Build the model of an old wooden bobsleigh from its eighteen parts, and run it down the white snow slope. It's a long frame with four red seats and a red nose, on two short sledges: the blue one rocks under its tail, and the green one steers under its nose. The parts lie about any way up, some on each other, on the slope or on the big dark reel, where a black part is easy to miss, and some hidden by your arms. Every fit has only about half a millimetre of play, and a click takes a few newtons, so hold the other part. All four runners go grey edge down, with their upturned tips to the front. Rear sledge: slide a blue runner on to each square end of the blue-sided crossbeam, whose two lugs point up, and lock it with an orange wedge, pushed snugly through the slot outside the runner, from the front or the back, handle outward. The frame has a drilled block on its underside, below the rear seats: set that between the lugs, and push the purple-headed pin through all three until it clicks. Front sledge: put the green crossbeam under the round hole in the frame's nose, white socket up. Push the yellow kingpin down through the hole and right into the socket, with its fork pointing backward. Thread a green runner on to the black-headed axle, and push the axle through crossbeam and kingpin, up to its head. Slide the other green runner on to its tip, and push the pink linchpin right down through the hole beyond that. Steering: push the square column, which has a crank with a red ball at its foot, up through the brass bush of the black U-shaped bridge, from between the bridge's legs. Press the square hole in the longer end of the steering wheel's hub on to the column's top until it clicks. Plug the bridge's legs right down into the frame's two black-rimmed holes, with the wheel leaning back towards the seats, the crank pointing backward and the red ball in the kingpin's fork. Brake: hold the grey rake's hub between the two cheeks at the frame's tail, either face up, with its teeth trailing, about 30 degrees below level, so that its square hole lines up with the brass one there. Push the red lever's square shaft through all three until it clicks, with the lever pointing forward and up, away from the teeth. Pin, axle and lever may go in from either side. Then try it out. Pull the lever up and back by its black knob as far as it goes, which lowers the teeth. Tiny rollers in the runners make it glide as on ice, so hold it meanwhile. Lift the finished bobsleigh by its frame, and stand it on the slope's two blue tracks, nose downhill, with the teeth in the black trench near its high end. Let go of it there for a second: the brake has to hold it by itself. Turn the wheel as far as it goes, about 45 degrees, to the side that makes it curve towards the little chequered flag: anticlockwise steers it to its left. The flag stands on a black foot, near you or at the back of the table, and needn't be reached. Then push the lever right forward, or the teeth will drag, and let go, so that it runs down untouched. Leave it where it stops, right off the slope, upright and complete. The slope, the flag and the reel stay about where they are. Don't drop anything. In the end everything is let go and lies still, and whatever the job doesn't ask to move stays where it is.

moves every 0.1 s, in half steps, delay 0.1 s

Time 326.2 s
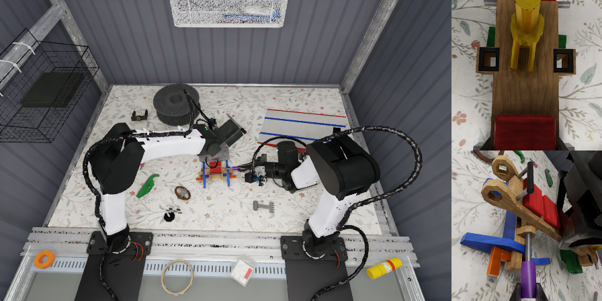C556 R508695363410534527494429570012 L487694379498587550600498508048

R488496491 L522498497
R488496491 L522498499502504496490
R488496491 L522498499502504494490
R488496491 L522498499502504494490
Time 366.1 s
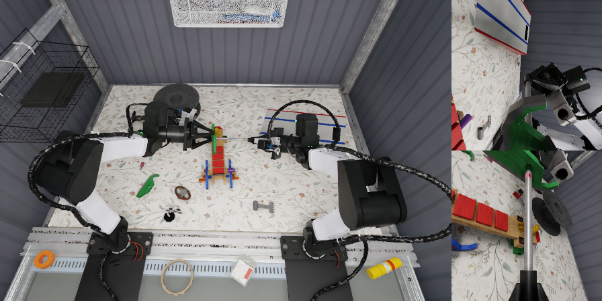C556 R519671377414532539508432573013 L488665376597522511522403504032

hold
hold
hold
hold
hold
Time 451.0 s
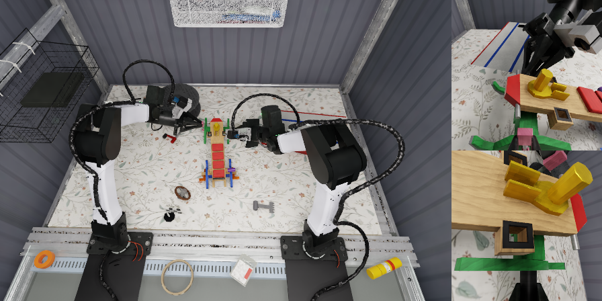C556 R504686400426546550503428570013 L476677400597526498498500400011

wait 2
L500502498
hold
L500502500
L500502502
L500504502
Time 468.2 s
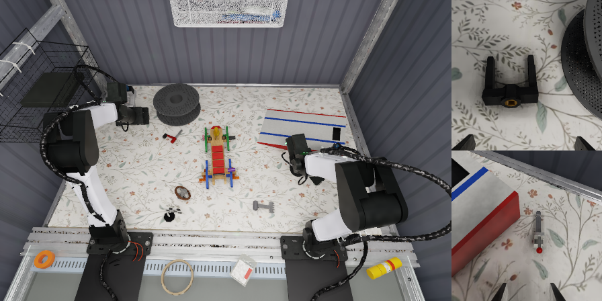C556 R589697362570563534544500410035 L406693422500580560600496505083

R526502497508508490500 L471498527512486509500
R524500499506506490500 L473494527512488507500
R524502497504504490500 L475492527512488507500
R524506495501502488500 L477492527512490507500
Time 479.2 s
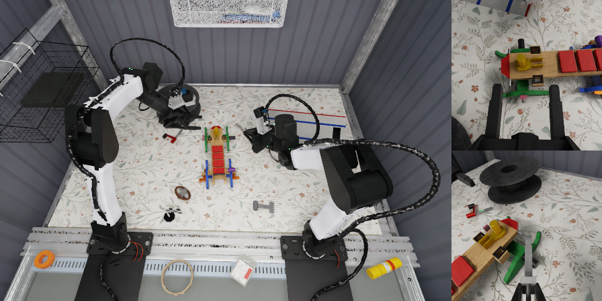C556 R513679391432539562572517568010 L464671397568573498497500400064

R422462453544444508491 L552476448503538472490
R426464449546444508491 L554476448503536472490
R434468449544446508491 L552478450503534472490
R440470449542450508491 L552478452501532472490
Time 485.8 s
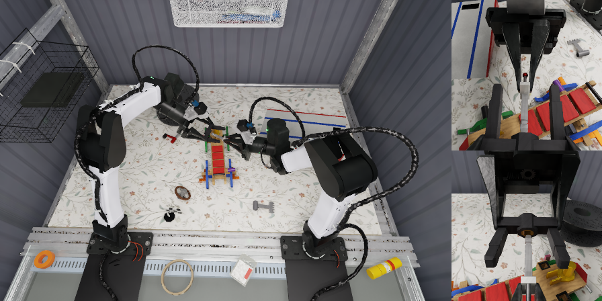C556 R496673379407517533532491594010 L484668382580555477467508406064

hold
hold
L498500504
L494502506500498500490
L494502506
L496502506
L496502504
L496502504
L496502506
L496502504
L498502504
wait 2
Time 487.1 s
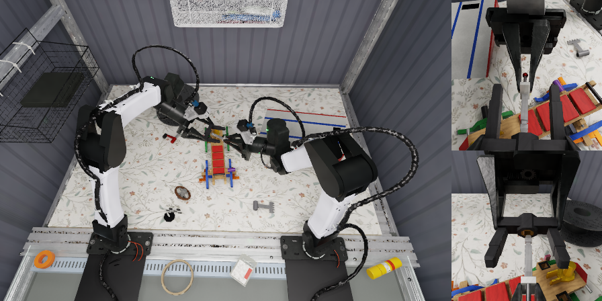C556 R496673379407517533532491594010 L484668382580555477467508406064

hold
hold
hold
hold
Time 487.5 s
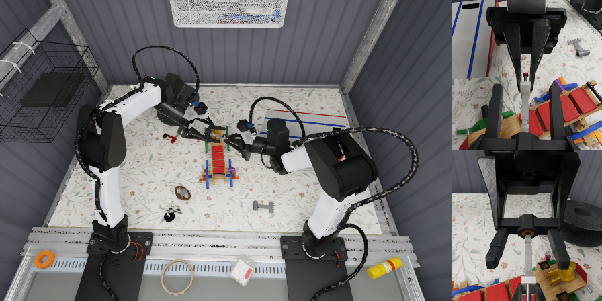C556 R496673379407517533532491594010 L484668383580555477467508406064

hold
hold
hold
hold
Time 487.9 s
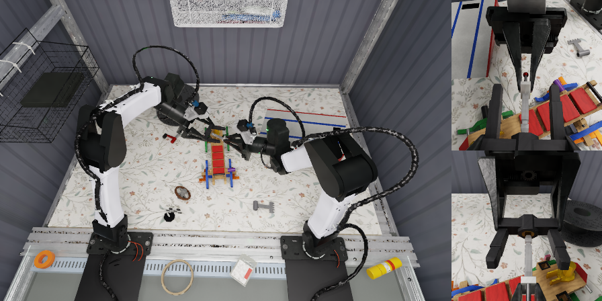C556 R496673379407517533532491594010 L484668383580555477467508406064

L502500500
L506500498
L506500496
L506500496
L506500494
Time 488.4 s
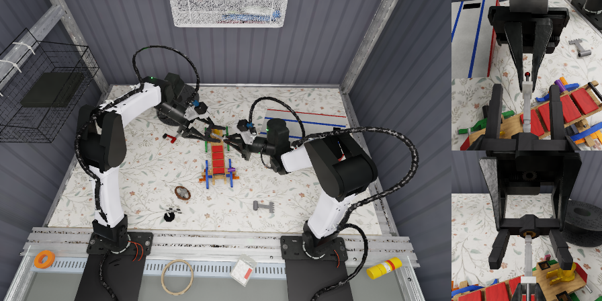C556 R496673379407517533532491594010 L484668383580555478468508406064

L506500496
L506500494
L508500494
L508500494
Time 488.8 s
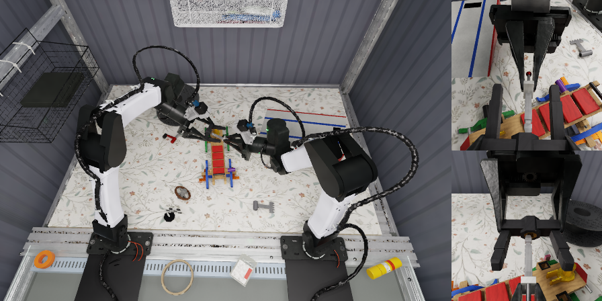C556 R496673379407517533532491594010 L484669383581555478469508405064

L510498494
L510498492
L508498492
L506498492
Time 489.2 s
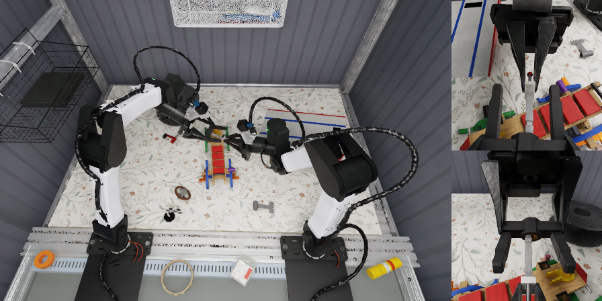C556 R496673379407517533532491594010 L485669383581555478469508405064

L506498492
L506498492
L506496492
L506496492
L506494492
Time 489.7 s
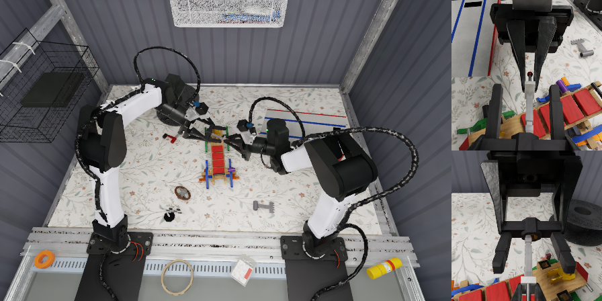C556 R496673379407517533532492594010 L485669383581555478469508405064

L504494494
R500496500 L504494494
R500496500 L504494494
R500496500 L504494494
L504494494
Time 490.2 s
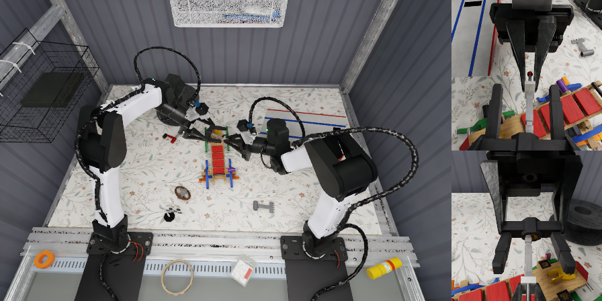C556 R496673379407518533532492594010 L485669383580556479469508405064

L504494494
L504496494
L504496494
L502496496
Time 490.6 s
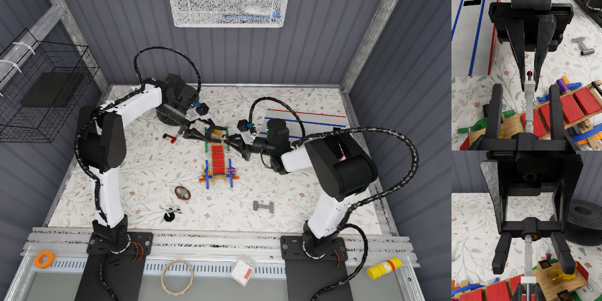C556 R496673379407517533532492594010 L485669383580556479469509405064

L502496496
L502496496
L502496496
L502496496
L502496496
L504498498
L504498498
L502498496
L502498496
L502498496
L502498498
L502498498
L498496500
L494496502
L490496504
L488494507
L481498515
R506508504 L473500525504494504490
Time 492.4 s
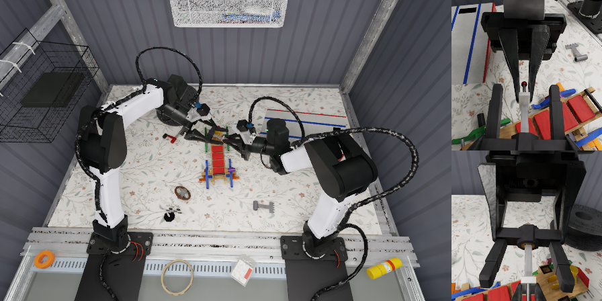C556 R495671378406516532530490595010 L487668381581554476466508406064

R506510504 L471502525504494504490
R504510504 L471502525504492504490
R502510502 L471502525504492504490
R502510502 L473502525502492504490
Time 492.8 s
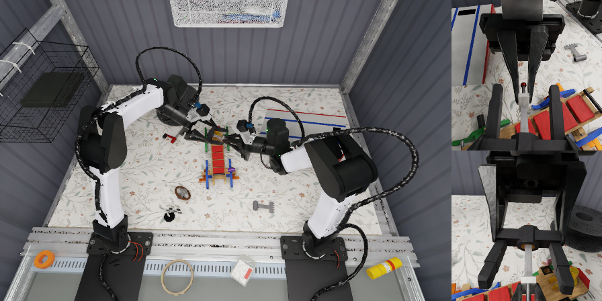C556 R495671378406515531530489595010 L487668380581553475466508406064

R504510502 L473502525502492504490
R502510502 L471502525502492506490
R502510502 L477502521502494504490
R502508502 L479502521502494504490
R502508500 L487504517504496504490
R500506498 L495506512
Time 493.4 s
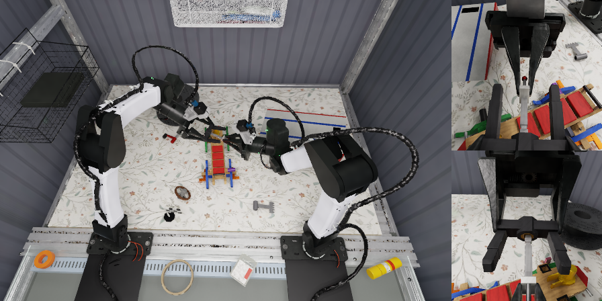C556 R495672379407516534532490594010 L484667382581554476468507406064

R498502494 L500506510506500504490
R498500492 L500506510506500504490
R498500492 L500508508
R498500492 L500510506
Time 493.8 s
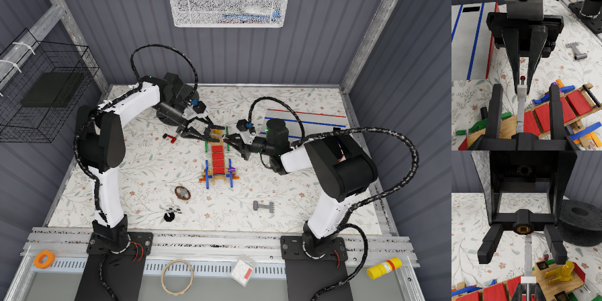C556 R496673379408517535533490594010 L484667382581554477468507406064

R498500494 L500508506
R498500496 L502506504
L502506504
L502504502
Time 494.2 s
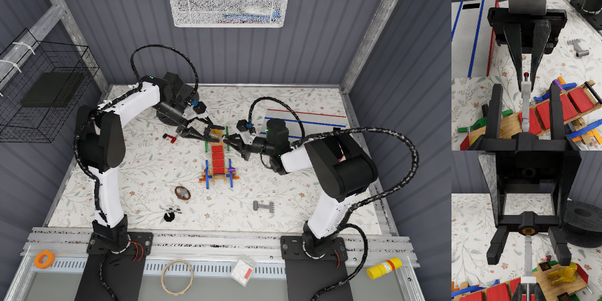C556 R495672379407517533532491594010 L483667383580556478468508406064

hold
hold
hold
hold
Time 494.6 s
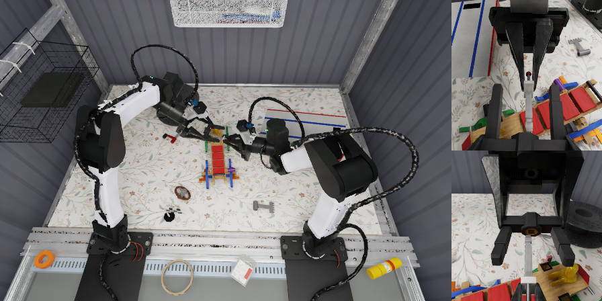C556 R495672378407517532531491595010 L483667383580556478468509406064

hold
hold
hold
hold
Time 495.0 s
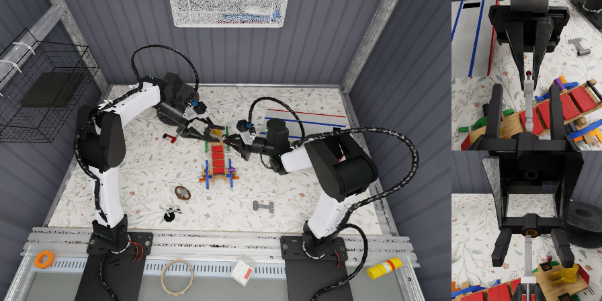C556 R495672378407517532531491595010 L483668383580556478468509406064

hold
hold
hold
hold
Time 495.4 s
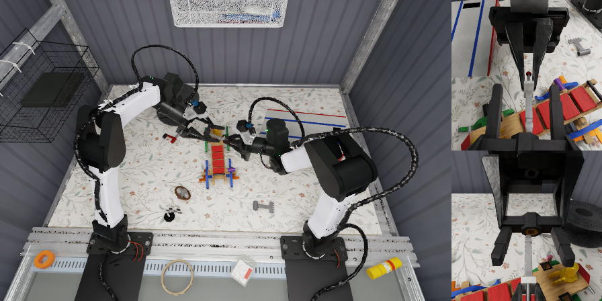C556 R495673379407517532531491595010 L483668383580556478468509406064

hold
L502500496
L506502490
L504502490
L501504488
L501502488
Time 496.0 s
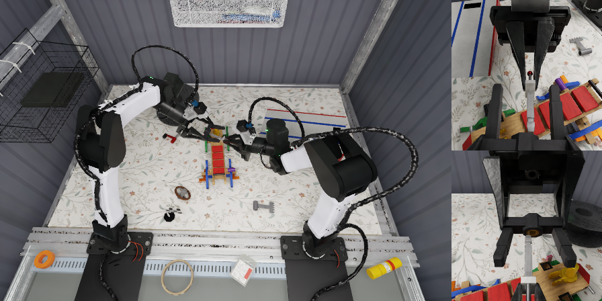C556 R495673379407517532531491595010 L484668383580556478468510406064

L501498488
L501496488
L501496488
L500494490
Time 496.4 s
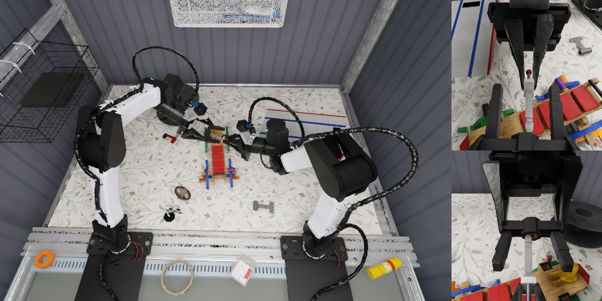C556 R495673379407517532531491595010 L484669383580556478468509406064

L500490494
L500488494
L500492496
hold
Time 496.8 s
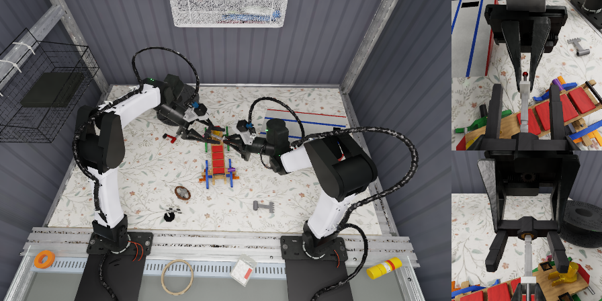C556 R495673379407517532531491595010 L484668382580556478468508406064

hold
hold
hold
hold
hold
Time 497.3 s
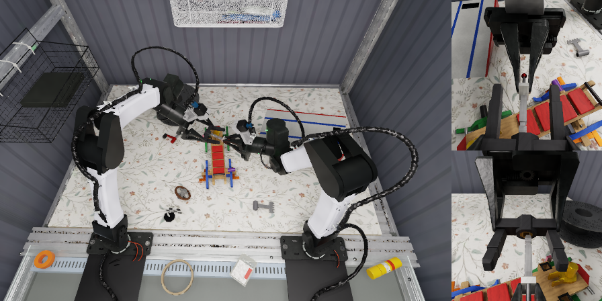C556 R495673379407517532531491595010 L484668381580556478468509406064

hold
hold
hold
hold
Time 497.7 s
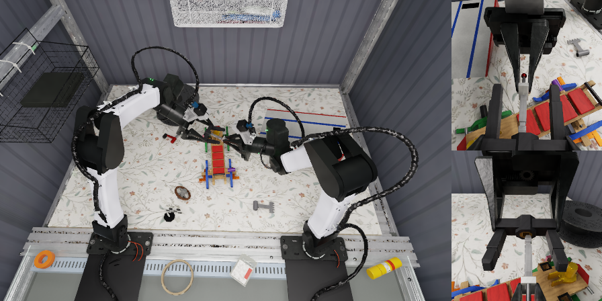C556 R495673379407517532531491595010 L484668381580556478468509406064

hold
hold
hold
L500502502
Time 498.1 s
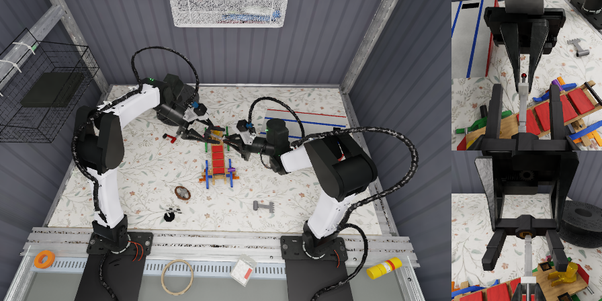C556 R495673379407517533531491595010 L484668381580556478468509406064

hold
hold
hold
hold
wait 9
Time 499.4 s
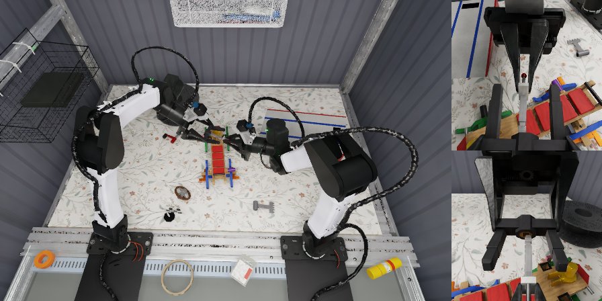C556 R495673379407517533531491595010 L484668381580556478468509406064

hold
hold
hold
hold
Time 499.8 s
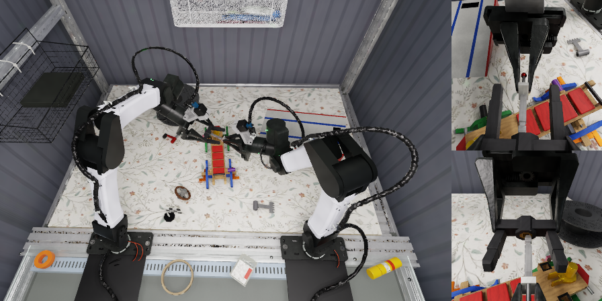C556 R495673379407517533531491595010 L484668382580556478468508406064

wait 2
L496498504
L492496506
L494496506
L496494504
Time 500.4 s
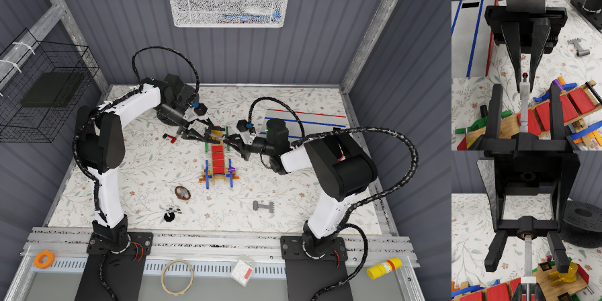C556 R495673379407517533531491595010 L484668382580556478468508406064

L496496502
L496498502
L496498500
L496498500
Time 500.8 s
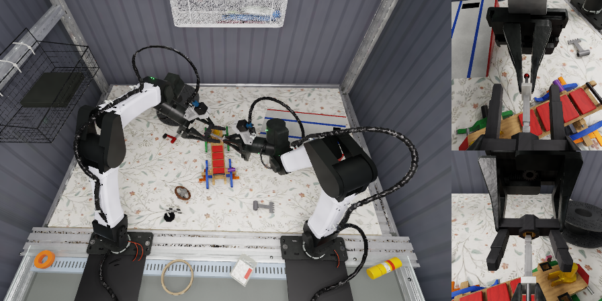C556 R495673379407517533531491595010 L484668382580556477468508406064

L496498500
L496498500
L496498502
hold
hold
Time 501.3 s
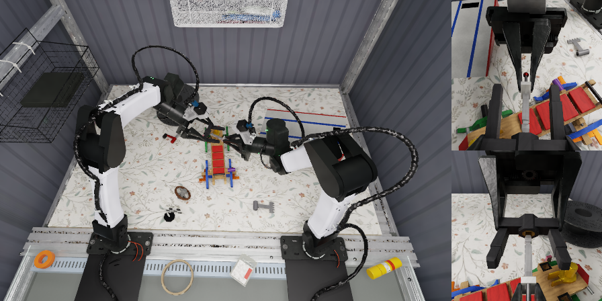C556 R495673379407517533531491595010 L484668382580556478468508406064

hold
hold
hold
hold
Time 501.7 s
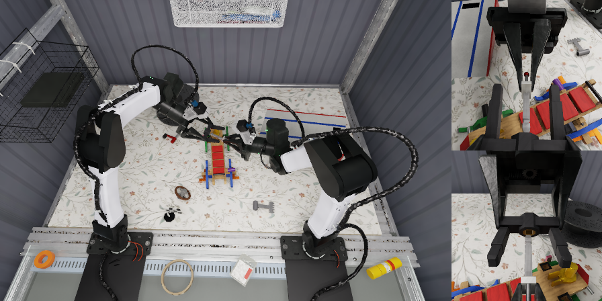C556 R495673379407517533531491595010 L483668382580556478468509406064

hold
hold
hold
hold
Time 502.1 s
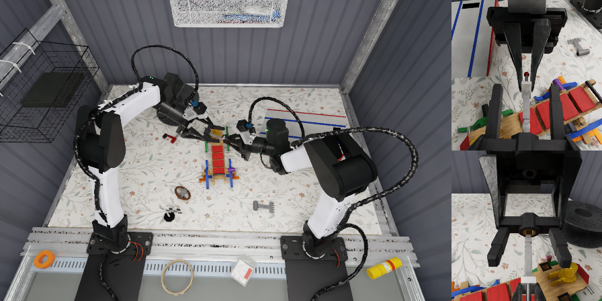C556 R495673379407517533531491595010 L483668382580556478468509406064

hold
hold
hold
L504500496
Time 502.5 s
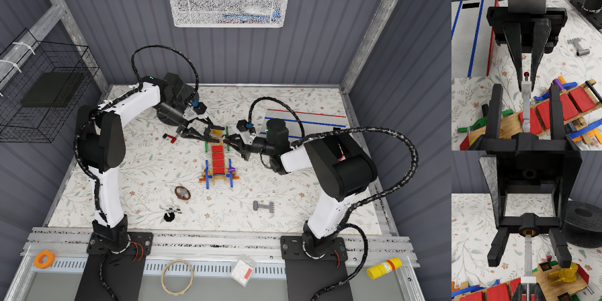C556 R495673379407517533531491595010 L483668383580556478468508406064

L506502492
L506502492
L508502492
L508504492
L508504492
L506504490
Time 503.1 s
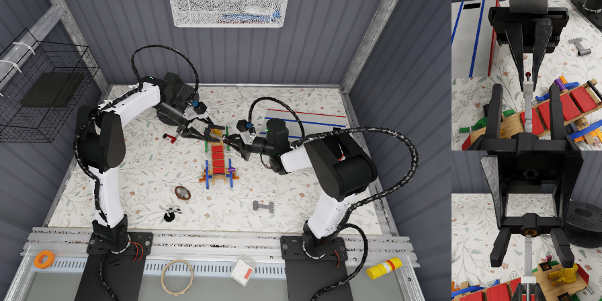C556 R495673379407517533531491595010 L484668383580556478468509406064

L506504490
L507504488
L509504488
L511504487
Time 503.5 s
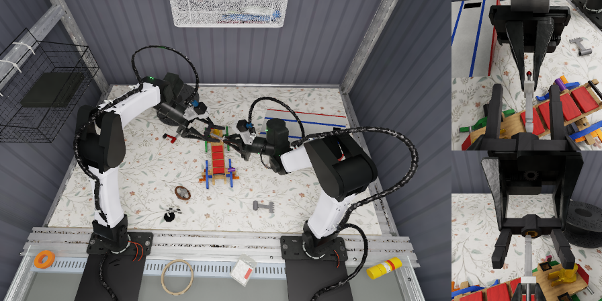C556 R495673379407517533531491595010 L484668383580556478468509406064

L511502487
L509500488
L508500490
L505500488
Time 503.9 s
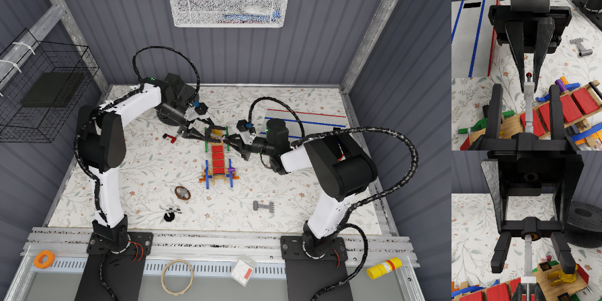C556 R495673379407517533531491594010 L484669383580556478468509406064

L505500488
L505498488
R500496498 L506496490
R500496498 L506494492
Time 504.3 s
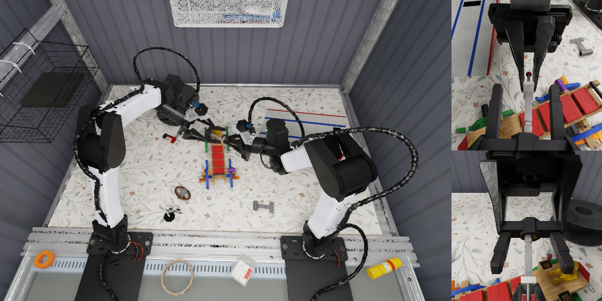C556 R495673379407518533532492595010 L484669383580556479469508405064

R500496498 L506494492
R500496500 L506494492
R500496500 L506494492
R500496500 L502496496
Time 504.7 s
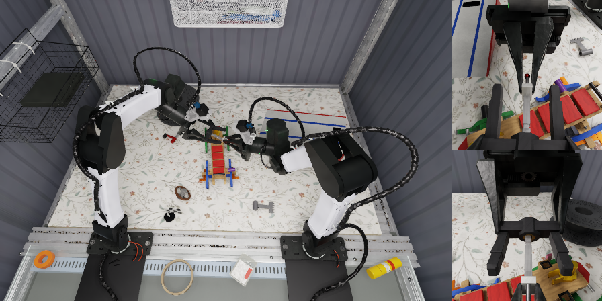C556 R495673379407518532531492595010 L485669382580556479469509405064

L492498502
L490498504
L490498504
L492498502
L494500502
L494500502
L496500502
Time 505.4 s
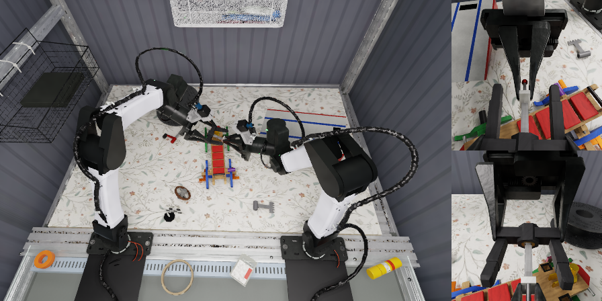C556 R495672378407516532530491595010 L486669381580556478467509406064

L496500502
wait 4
L506502498
L512506495
L518508493
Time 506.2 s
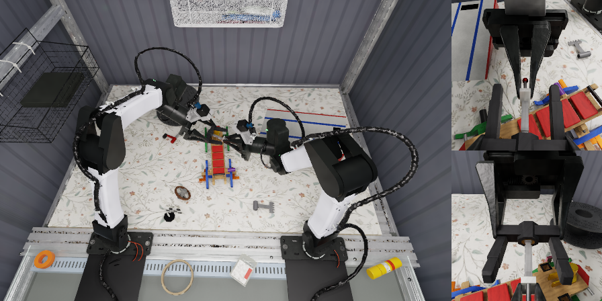C556 R495672379407516532531491595010 L486669381580555478468509406064

L524510493
L526510493
L532512491
L534512490
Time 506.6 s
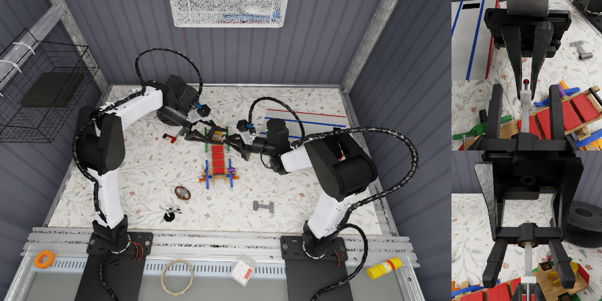C556 R495673379407517532531491595010 L487669381581555479469508405064

L534512490
L526508493
L526508493
L526510493
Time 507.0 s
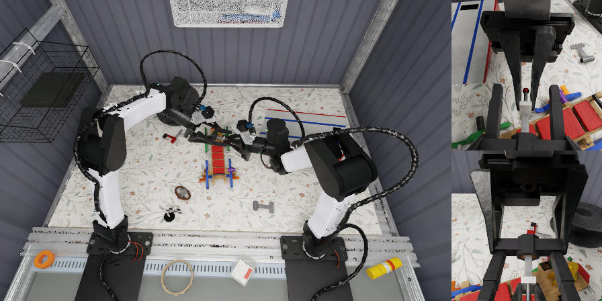C556 R495673379407517532531491595010 L490670380581555478469508405064

L526510493
L524508493
L520506495
L518506495502504502490
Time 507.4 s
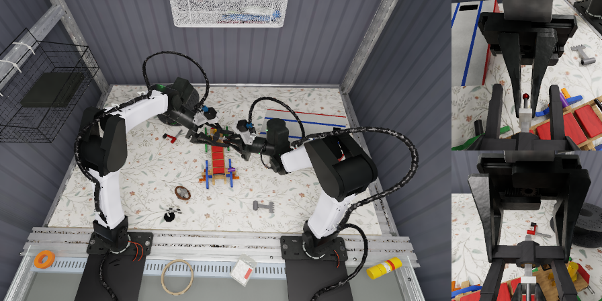C556 R495673379407517532531491595010 L491671380581555478469507405064

L520506495
L520506495
L522508495
L520508495
L520506495
L518508495
L518508495
L516506497
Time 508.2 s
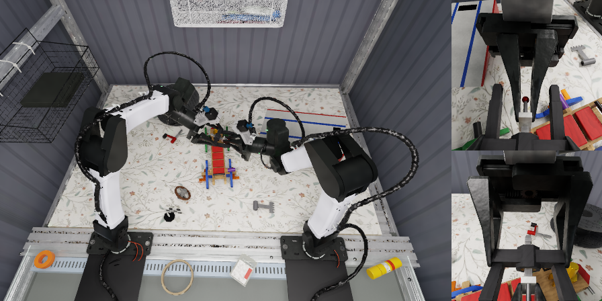C556 R495672378407517532531491595010 L493671379581555478469508405064

L510506500
L508504500
L506502502
L504502502
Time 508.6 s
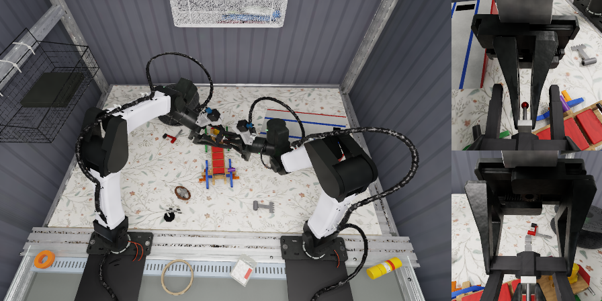C556 R495672378407517532531491595010 L494671379580556478468508406064

hold
hold
hold
hold
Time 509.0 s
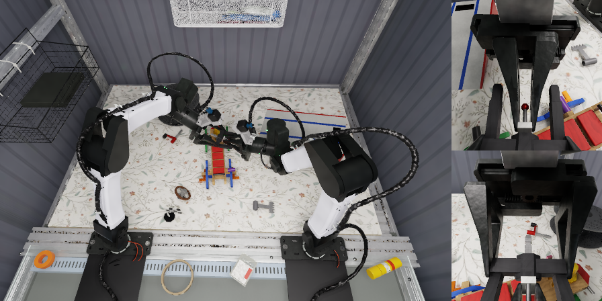C556 R495672378407517532531491595010 L494672379580556478468508406064

hold
hold
L500500500500500498523
L500500500500500498523
